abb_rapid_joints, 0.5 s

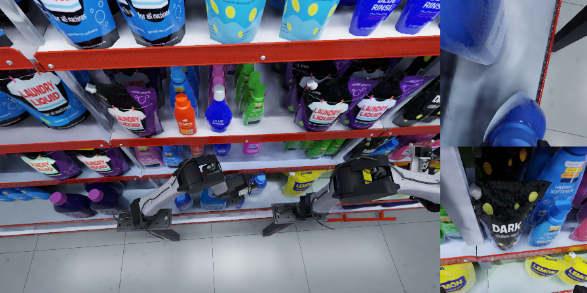R joints -98 88 77 -76 -55 -93, 101 -598 228, 81 -14 -57, -11 -99 8, 92. L joints -72 142 61 18 3 3, 128 -97 -165, 9 -43 -90, -97 -23 2, 33. Camera -164 21 941, 46 -3 -89, -5 -100 0
T_ROB_R: MoveAbsJ [-98.3,87.8,76.6,-76.3,-54.6,-93.0], vmax, fine, tool0;
T_ROB_R: g_MoveTo 92.0;
T_ROB_L: MoveAbsJ [-71.6,141.9,60.6,17.6,3.0,3.2], vmax, fine, tool0;
T_ROB_L: g_MoveTo 33.0;

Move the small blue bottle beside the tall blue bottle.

T_ROB_L: MoveAbsJ [-79.2,144.8,67.1,11.4,-11.9,-25.1], vmax, fine, tool0;
T_ROB_L: g_MoveTo 0.0;
